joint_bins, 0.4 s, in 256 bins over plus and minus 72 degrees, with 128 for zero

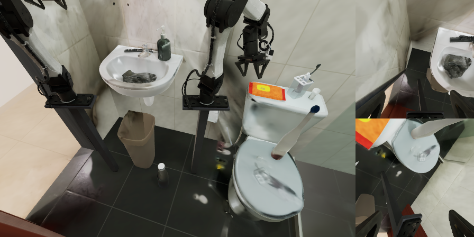R joints -45 87 57 -69 27 21, 93 -515 100, -43 -22 -88, -79 -37 48, 93. L joints 14 78 97 -83 6 12, 277 358 309, 45 0 -89, 0 -100 0, 94. Camera -578 -194 600, 63 1 -77, 2 -100 0

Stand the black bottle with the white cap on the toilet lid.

179 121 117 115 101 110 254 128 128 128 128 128 128 255
